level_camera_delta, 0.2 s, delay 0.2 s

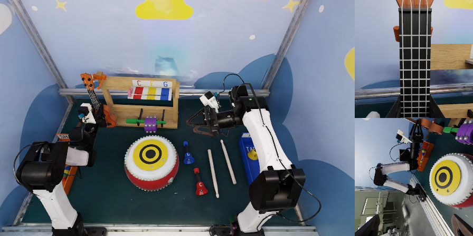R 64 562 428, -94 34 1, 32 89 32, 95. L -349 659 611, 9 -26 96, 100 1 -10, 32. Camera 893, 1 77 64, 100 -1 0

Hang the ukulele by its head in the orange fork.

R500500500500500500501 L503504526498501500468
